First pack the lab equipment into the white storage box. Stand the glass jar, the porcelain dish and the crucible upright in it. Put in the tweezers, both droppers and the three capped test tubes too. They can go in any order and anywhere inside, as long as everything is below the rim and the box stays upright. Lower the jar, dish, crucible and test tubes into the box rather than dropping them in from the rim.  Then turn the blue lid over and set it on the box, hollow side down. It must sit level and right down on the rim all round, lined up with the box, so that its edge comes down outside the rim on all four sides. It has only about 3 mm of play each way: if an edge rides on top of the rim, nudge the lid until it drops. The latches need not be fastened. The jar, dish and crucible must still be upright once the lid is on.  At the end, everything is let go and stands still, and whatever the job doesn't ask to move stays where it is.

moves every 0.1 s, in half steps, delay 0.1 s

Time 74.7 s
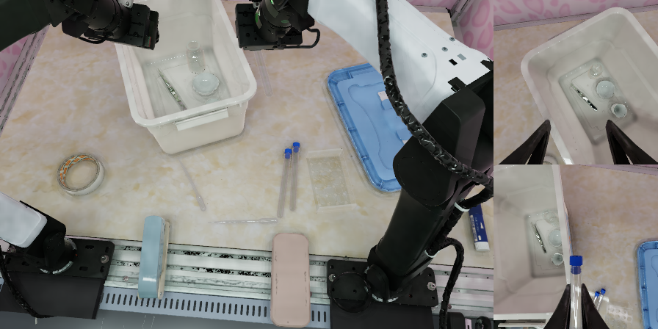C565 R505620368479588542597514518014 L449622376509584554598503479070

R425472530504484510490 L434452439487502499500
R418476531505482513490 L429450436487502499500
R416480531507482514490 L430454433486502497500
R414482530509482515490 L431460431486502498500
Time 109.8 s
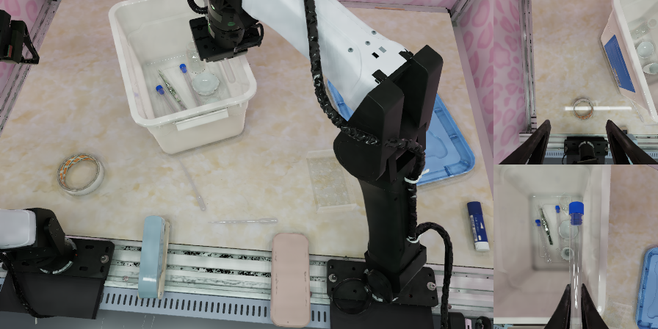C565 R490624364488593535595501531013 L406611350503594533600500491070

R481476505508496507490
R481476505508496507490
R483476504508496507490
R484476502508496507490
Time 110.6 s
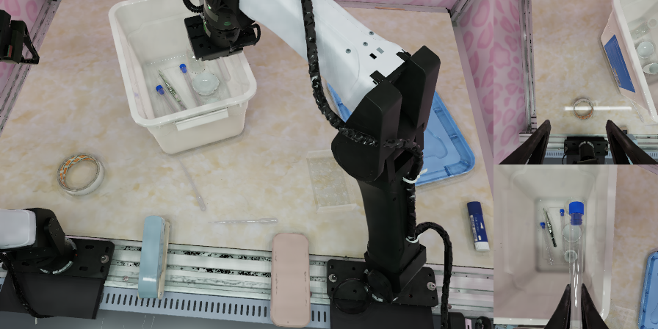C565 R488622365485592537594503533013 L406611350503594533600500491070

R503490499
R503492497
R503492499
R503492499
R503494499
R503494499
R503494499
R503494499
R503496499
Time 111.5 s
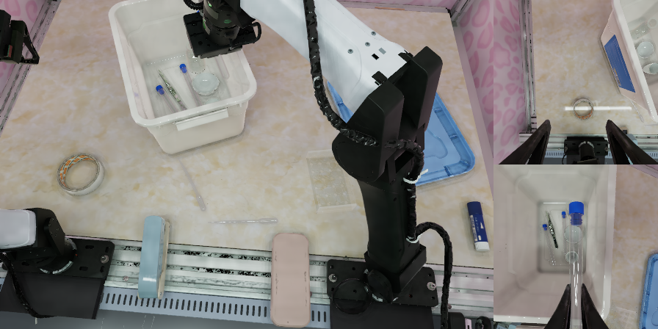C565 R487621365484591537594503533013 L406611350503594533600500491070

hold
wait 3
R487514505501496498490
R471528512501492498490
R455548516501488498490
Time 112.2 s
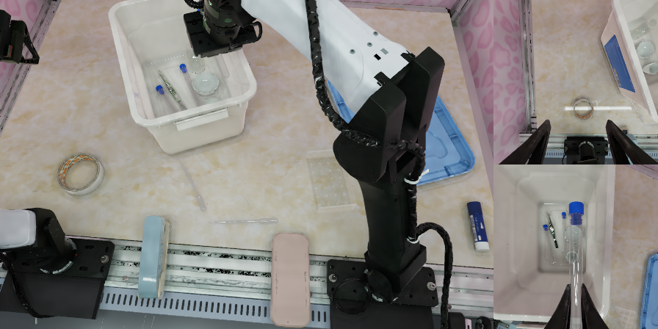C565 R487621365483591538594504533013 L406611350503594533600500491070

R440570521499484497490
R431594521496480494490
R430608523493480491490
R433606522495480491490
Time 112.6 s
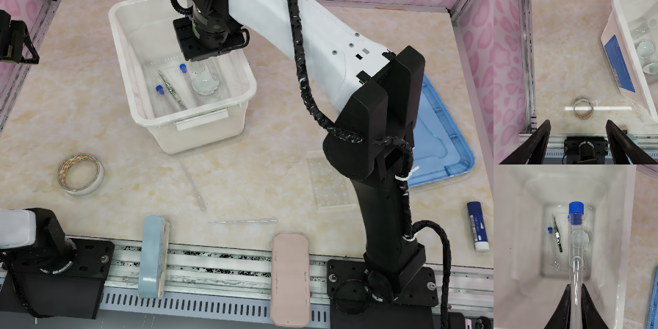C565 R480628367482591536592503539013 L406611350503594533600500491070

R435598521497480492490
R437596517498480495490
R437598517498482495490
R439602516500482496490
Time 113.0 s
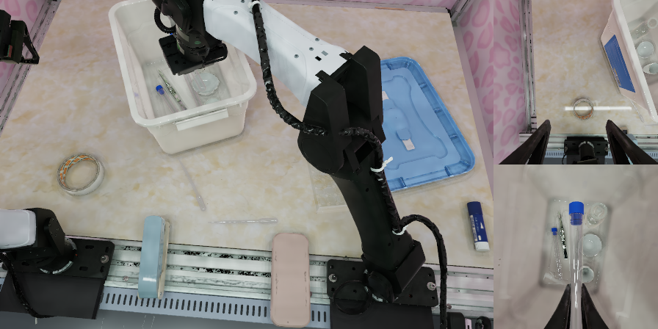C565 R472639370481592534589502545013 L406611350503594533600500491070

R439606516500482496490
R444608516500484496490
R446610517501484498490
R456608512499486497490
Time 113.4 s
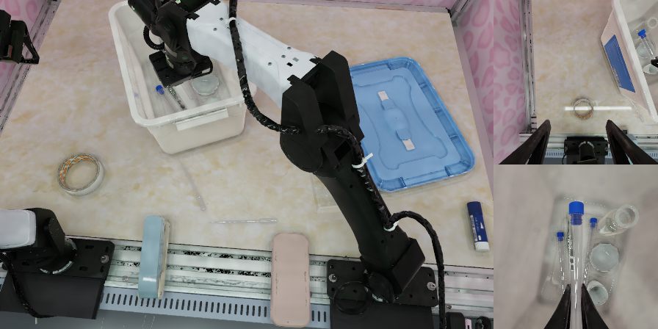C565 R465650372479592534587501550013 L406611350503594533600500491070

R467608506499490497490
R482602497496492494490
R496600490493494491490
R502592486492494488490
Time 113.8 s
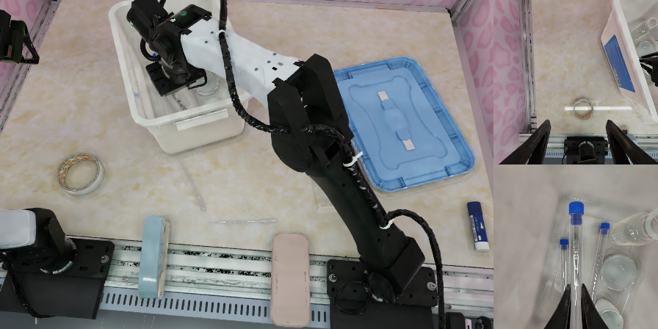C565 R461659374477591534585502552013 L406611350503594533600500491070

R505586483490494487490
R505576483492494488514 L516504492497506501460
R504570484491494490513 L533506483497514501460
R502552486493494491512 L554512472497522501477
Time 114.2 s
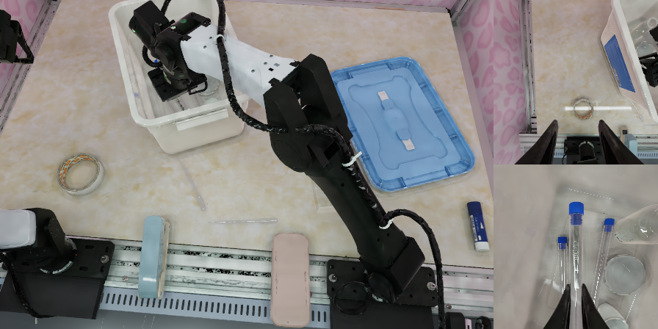C565 R462662373479592533585501552025 L408611350503594533599500489031

R497532490496494494500 L567514463497528501500
R506504490498498495500 L565512462497526501500
R514474486498500495500 L557510467500522500500
R521454487499500493500 L546512471498518499500
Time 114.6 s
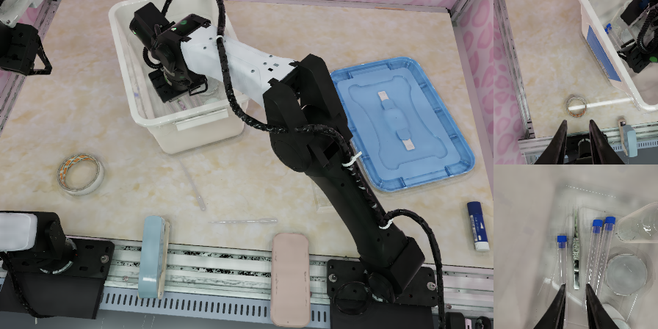C565 R462662373479592532585501552026 L419613345509594532596500472029

R535432478497502492500 L544514472498516499500
R544416471497502492500 L545512475500518500500
R556416464495502491500 L547510474500518500500
R562424465495504491500 L547510476500518500500
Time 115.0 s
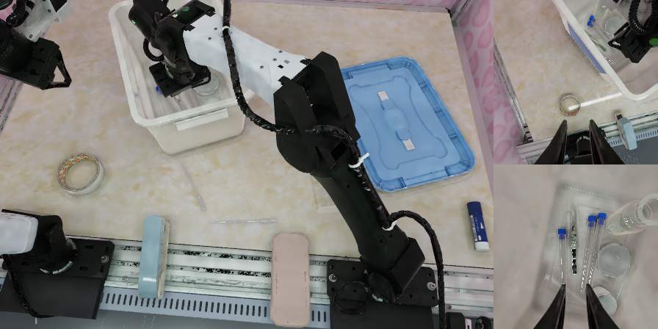C565 R466650370480592532585501552026 L427615341512595529592500461029

R566438464494504489500 L546510478501516498500
R570452461492504488500 L545512479501516498500
R557478471492504488500 L529508486503510499500
R560478475494504489500 L534506486503512499500
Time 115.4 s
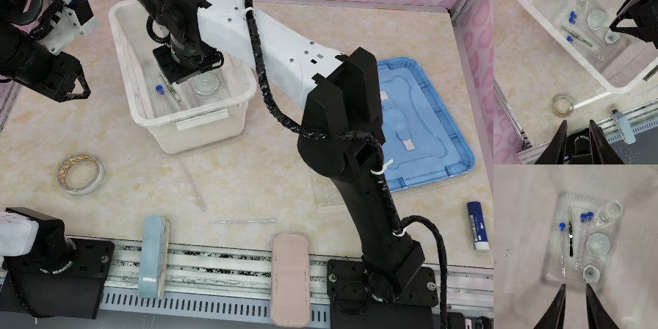C565 R473636365480592533586501551026 L434617337516595526587499451029

R562472476497504492500 L539508484503514499500
R565466473497504492500 L545510479503518499500
R570452472500504496500 L550512477503518499500
R571448475502504496500 L553512476503520499500
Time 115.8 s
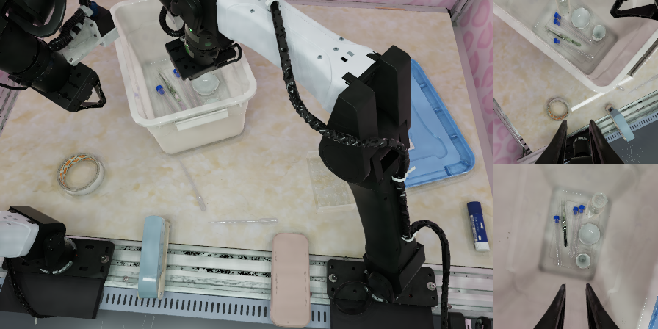C565 R480628362480592534587501549026 L441618334519595525581499442029

R564466474499502493500 L547510480503516497500
R566472475499502493500 L550512479503518497500
R569476474498502495500 L557514476503520497500
R558492478497500492500 L547510480503516497500
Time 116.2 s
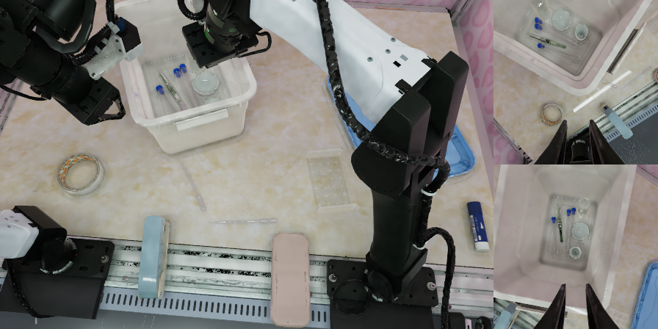C565 R488619359479591537588502547026 L449620330522595523574499433029

R558486485500500496500 L551514480502518496500
R559486487503500499500 L558518480501520498500
R570498487501502498500 L572524471501528498500
R575500492503502499500 L578528467501530498500
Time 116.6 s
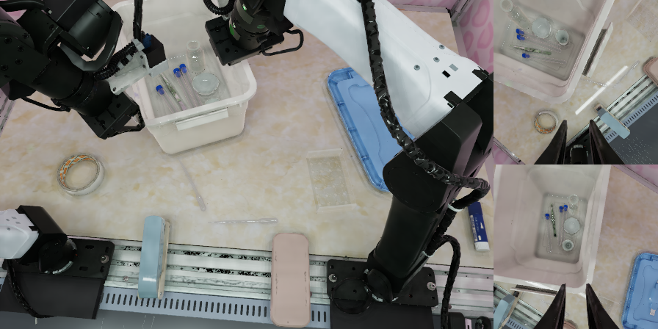C565 R500614356480590539590501544026 L459622325527594519562499422029

R571508495503502499500 L577530471501528498500
R569520494 L579530472502528496500
R569530496499500497500 L579530472503528497500
R571534496 L579532470503528497500
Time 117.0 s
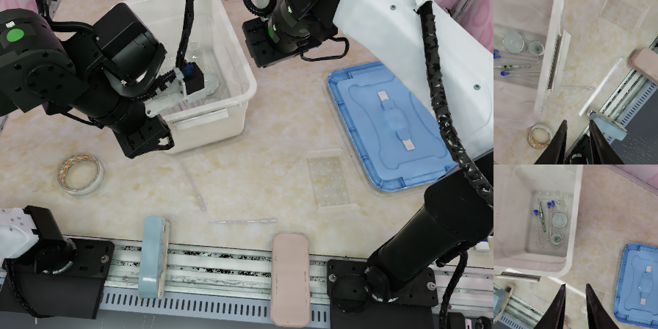C565 R513613354481589541592501540026 L471626319530594514548498412029

R570536498499500497500 L579532470503528497500
R569536496501500498500 L579532472503528497500
R566538497501500498500 L577536471503528497500
R566540497 L577536469504530495500
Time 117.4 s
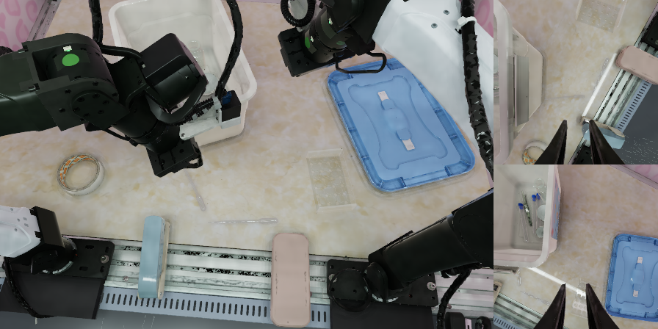C565 R524616352483589542593501537026 L481630314532594511535498406029

R565540499499498497500 L578536467504530495500
R566544497499498497500 L578536467504530495500
R564546496499498497500 L580540468504530495500
R566546497501500498500 L581538470505530493500
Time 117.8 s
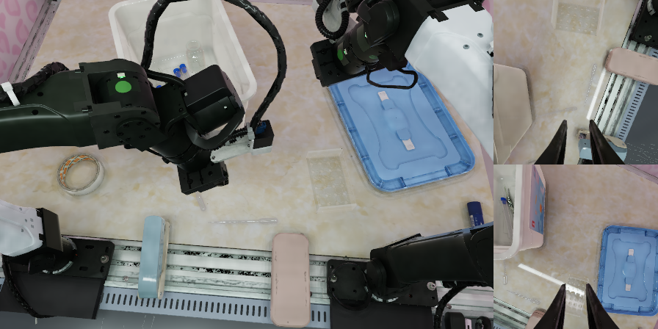C565 R539621351485589543595500532026 L493637308533594506519500402029

R565546499502500496500 L582538473506528490500
R565546500503498497500 L585536472505526487500
R563550504503498497500 L578542478503522486500
R562552506503498497500 L570552481503516488500
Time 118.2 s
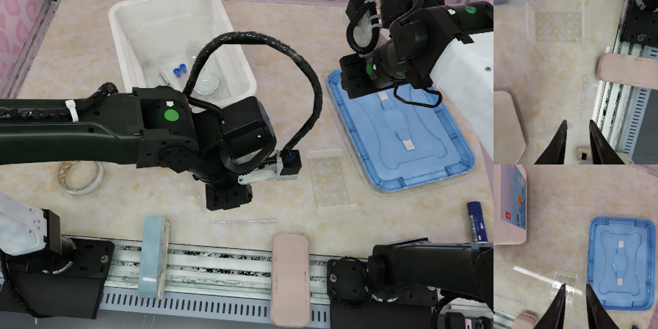C565 R550625349488588545596499528026 L502644304534594504508502400029

R556564512501500498500 L542562487499510497500
R551574519501500498500 L514572486498506506500
R534564518 L500558489497504507500
R522566520498496499500 L499536491498504504500
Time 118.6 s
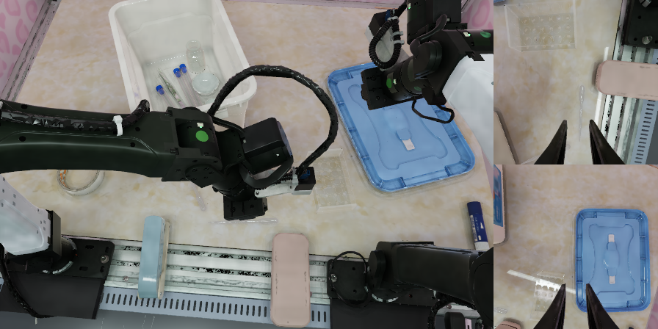C565 R561634350492588547597497523026 L507654302533594503504501400029

R513566521498498499500 L506516491
R512574518 L506508491
R508564512 L501510492
R502554505493498501500 L501510492
